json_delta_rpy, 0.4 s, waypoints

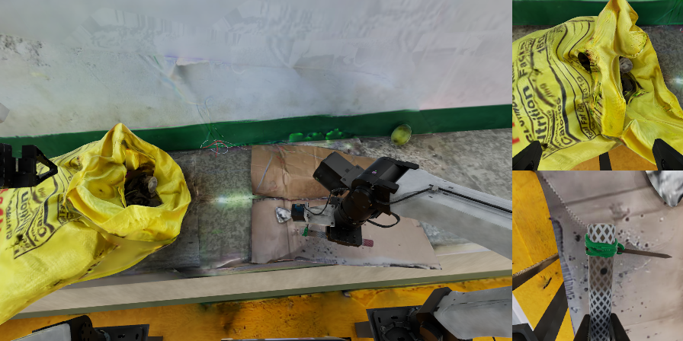R 198 -186 91, -4 11 -99, 97 -24 -6, 17. L 273 401 317, 48 -1 -88, 0 -100 1, 95. Camera 4 -2 692, 54 -2 -84, -6 -100 -2

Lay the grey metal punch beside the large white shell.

{"right": {"position": {"x": 37.8, "y": -169.4, "z": -9.4}, "rotation": {"roll": -2.7, "pitch": 1.9, "yaw": -14.4}, "grip": 0.12}}
